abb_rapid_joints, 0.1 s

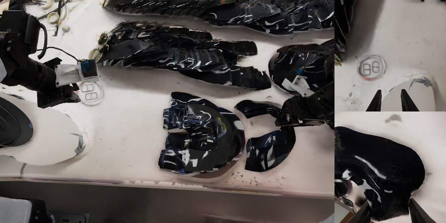R joints -9 118 80 -65 -20 -25, 332 -295 33, -13 36 -92, 21 -90 -39, 55. L joints 4 88 66 -58 21 75, 306 264 128, 19 -34 -92, -95 -31 -9, 30. Camera 18 13 723, 41 3 -91, 11 -99 2
T_ROB_R: MoveAbsJ [-9.2,117.6,80.4,-64.5,-19.7,-25.3], vmax, fine, tool0;
T_ROB_R: g_MoveTo 54.8;
T_ROB_L: MoveAbsJ [4.3,88.1,66.2,-57.9,20.6,75.4], vmax, fine, tool0;
T_ROB_L: g_MoveTo 29.7;

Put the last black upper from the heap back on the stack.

T_ROB_R: MoveAbsJ [-9.2,117.1,81.2,-65.8,-19.8,-25.2], vmax, fine, tool0;
T_ROB_R: g_MoveTo 51.8;
T_ROB_L: g_MoveTo 29.5;
